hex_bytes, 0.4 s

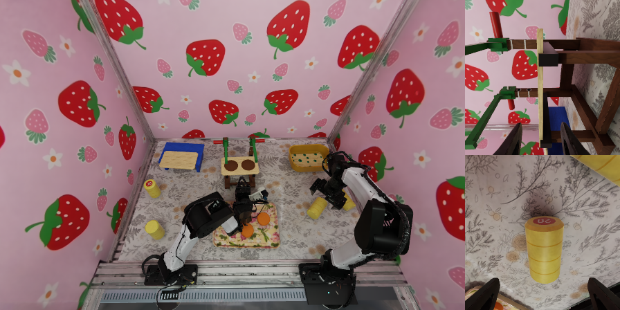R 408 790 390, 0 100 1, 70 0 -72, 94. L 41 786 485, -5 1 100, 0 100 -1, 42. Camera 893, 0 77 64, 100 0 0

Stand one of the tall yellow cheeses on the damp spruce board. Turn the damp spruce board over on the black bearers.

7AE82C9677ED7F57DA0008008008008008008008FE
